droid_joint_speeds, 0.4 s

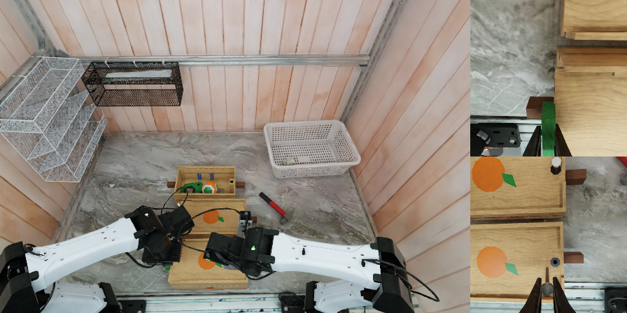R joints 75 75 62 -66 20 75, 121 -84 146, 37 8 -93, -3 -100 -9, 12. L joints -54 77 56 -68 -1 -54, 127 135 93, 0 1 -100, -1 -100 -1, 11. Camera -119 -62 882, 63 -1 -77, -2 -100 0

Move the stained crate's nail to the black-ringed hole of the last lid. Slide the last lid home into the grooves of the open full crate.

[0.00, 0.00, 0.00, 0.00, 0.00, -0.01, 0.95, -0.01, 0.02, 0.01, -0.01, -0.01, -0.02, 0.95]
